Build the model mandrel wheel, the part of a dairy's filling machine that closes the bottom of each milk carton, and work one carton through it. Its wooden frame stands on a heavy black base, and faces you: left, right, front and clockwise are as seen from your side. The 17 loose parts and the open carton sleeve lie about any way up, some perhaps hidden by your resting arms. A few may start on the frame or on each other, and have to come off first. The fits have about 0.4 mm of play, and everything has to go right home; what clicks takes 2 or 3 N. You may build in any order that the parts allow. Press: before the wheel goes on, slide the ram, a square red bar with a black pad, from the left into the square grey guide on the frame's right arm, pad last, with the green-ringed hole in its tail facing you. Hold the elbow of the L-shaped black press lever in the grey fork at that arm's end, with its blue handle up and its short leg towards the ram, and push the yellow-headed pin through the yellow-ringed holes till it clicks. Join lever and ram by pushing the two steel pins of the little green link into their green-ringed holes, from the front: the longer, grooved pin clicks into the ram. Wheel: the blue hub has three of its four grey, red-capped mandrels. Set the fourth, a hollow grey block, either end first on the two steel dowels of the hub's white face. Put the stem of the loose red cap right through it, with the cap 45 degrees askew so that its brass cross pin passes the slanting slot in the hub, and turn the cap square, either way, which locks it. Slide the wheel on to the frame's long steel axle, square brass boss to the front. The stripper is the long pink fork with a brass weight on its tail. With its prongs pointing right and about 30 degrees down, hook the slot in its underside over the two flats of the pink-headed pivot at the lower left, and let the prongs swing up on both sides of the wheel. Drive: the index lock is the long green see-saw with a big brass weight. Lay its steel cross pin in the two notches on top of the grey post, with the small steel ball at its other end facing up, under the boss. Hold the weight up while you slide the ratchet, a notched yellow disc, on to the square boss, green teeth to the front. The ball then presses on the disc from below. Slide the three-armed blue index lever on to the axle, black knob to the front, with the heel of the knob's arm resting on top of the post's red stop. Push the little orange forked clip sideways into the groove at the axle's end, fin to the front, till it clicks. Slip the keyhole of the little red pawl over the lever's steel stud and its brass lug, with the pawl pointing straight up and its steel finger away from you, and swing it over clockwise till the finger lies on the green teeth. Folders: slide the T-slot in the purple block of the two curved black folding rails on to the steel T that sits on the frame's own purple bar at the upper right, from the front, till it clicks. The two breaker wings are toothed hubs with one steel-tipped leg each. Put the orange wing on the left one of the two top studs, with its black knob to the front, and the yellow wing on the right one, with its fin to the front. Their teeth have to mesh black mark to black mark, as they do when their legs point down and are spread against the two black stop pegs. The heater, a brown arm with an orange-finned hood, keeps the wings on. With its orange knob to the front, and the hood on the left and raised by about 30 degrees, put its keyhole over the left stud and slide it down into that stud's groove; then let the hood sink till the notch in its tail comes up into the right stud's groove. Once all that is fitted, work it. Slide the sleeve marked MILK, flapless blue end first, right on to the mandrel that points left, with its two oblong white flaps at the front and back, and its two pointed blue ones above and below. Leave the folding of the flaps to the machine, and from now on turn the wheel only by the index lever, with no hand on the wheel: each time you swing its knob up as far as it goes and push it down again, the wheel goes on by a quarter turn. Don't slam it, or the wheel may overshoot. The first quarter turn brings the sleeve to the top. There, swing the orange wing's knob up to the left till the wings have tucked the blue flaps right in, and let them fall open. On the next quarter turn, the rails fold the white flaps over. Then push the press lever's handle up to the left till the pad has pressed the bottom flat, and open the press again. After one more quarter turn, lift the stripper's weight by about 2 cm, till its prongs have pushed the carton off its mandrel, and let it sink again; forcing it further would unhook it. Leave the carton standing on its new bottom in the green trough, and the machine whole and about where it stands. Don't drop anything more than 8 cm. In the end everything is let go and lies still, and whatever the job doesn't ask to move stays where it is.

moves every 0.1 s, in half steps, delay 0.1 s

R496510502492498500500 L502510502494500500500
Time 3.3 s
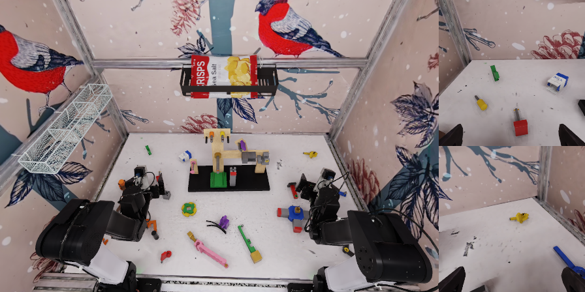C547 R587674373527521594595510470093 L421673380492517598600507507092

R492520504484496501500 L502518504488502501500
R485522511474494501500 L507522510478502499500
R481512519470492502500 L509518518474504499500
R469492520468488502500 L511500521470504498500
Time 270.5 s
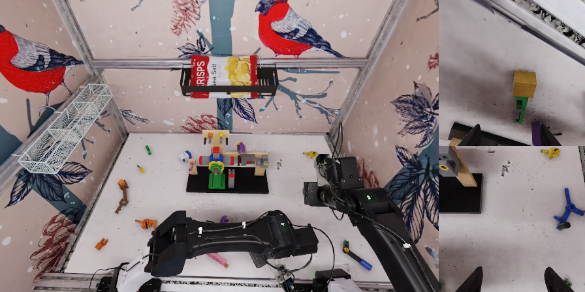C547 R568650343504581559600499495059 L525684309497596527410509458056

L477528489493506514500
L481520489493502512500
L487512491492502508500
L489510491492500508500
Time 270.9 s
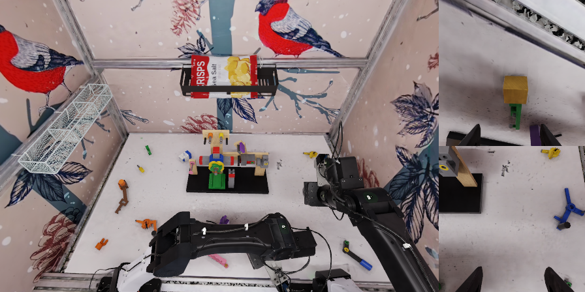C547 R568650343504581559600499495059 L524687309493596526408504461056

L489510491494500508500
L489510491494500506500
L489510491494500506500
L489510491494500508500
L489510491494500508500
L487510491494500508500
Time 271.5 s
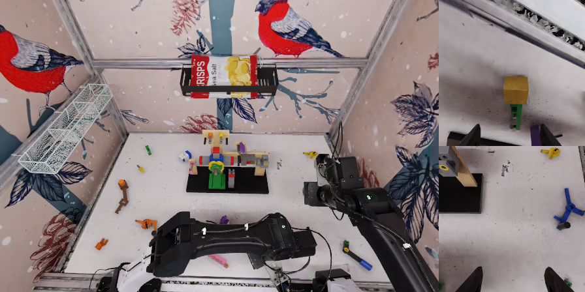C547 R568650343504581559600499495059 L524687309494596526408505461056

L489510491494500508500
L489510491494500508500
L487510491494500508500
L487510491494500508500
L487510491494500508500
L487510491494500508500
L489510491494500508500
L489510491494500508500
L490506493494500506500
L494502494
L494498494
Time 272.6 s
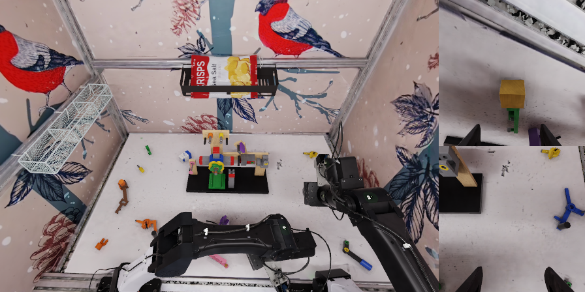C547 R568650343504581559600499495059 L523688308492596525408502461056

L494498496
L494498496
L494498496
L494498496
L494498496
L496498496
hold
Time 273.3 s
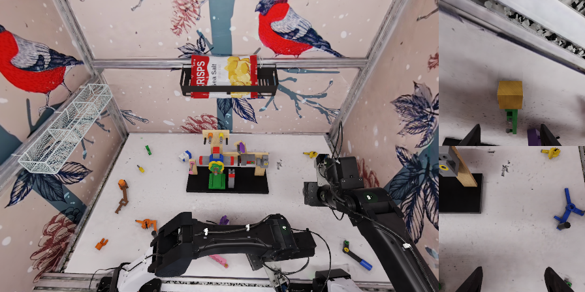C547 R568650343504581559600499495059 L522688308491597524408501461056

hold
hold
hold
hold
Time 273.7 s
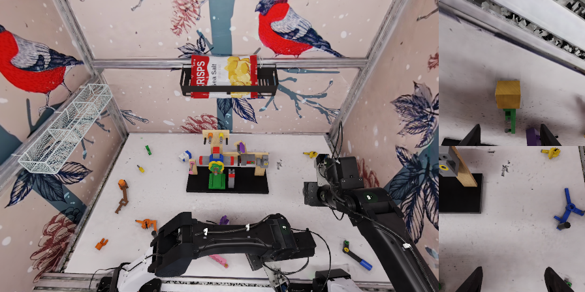C547 R568650343504581559600499495059 L522688308490597523408500461056

hold
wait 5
L504508504
L506516506504500498500
L508528508
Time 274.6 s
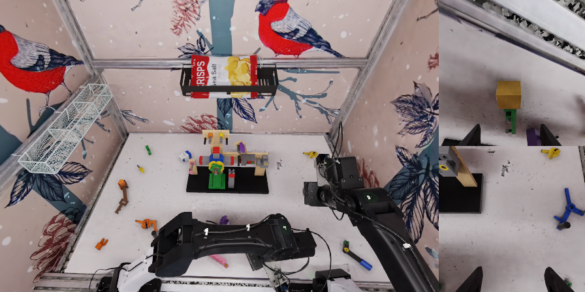C547 R568650343504581559600499495059 L522688308490597523408500461056

L509536510
L505542512
L503536510
L503532510504500500500
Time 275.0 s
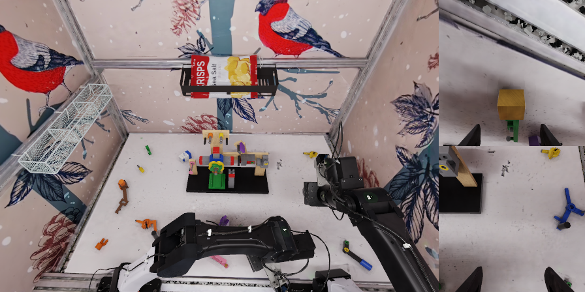C547 R568650343504581559600499495059 L523692308491597523408500462056

L501526510
L497526510
L495528512504500502500
L497524512
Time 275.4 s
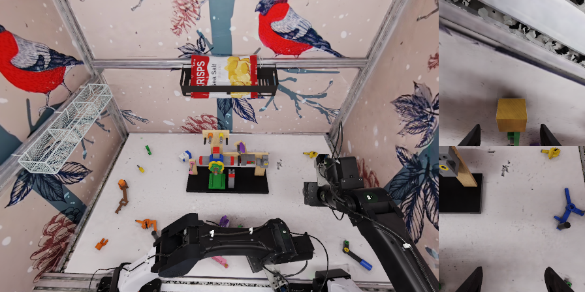C547 R568650343504581559600499495059 L523695308491597523408500462056

L497522512
L493522510502500502500
L493518510
L495512510
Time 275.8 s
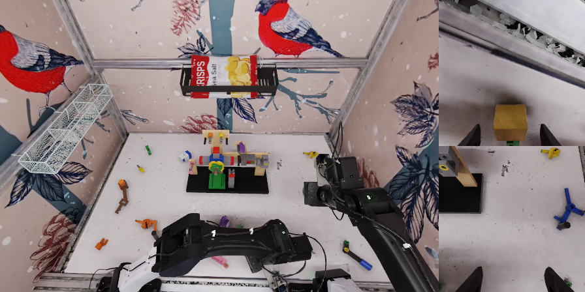C547 R568650343504581559600499495059 L523697308490597523408500462056

L496510508
L496510506
L496510506
L496510506
L496510506
L496510506
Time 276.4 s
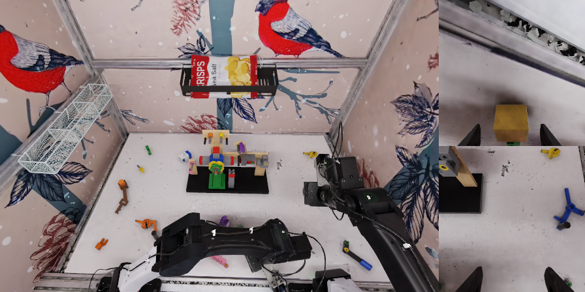C547 R568650343504581559600499495059 L523698309490597523408500462056

L496508504
L498504504
hold
hold
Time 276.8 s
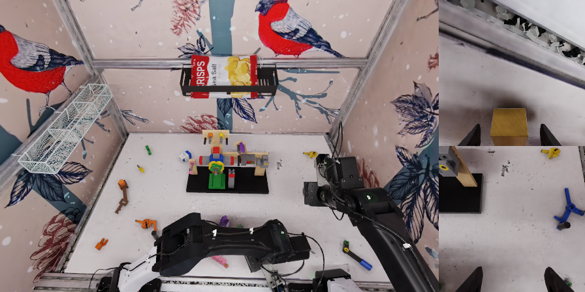C547 R568650343504581559600499495059 L522699309490597524408500462056

L500500502502498500463
L498498502502498500463
L500498502502498500479
L500498502500500500490
